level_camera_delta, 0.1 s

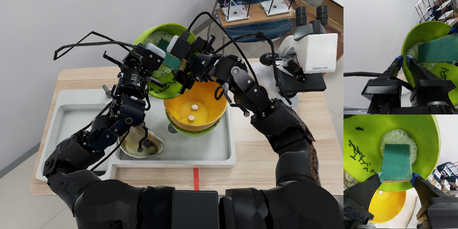R -26 510 413, -55 54 64, 54 -36 76, 55. L -120 440 408, 8 11 99, 73 67 -13, 6. Camera 864, -8 90 43, 100 9 0

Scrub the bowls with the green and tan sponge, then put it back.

R484533504497499499458 L499497500500500500494
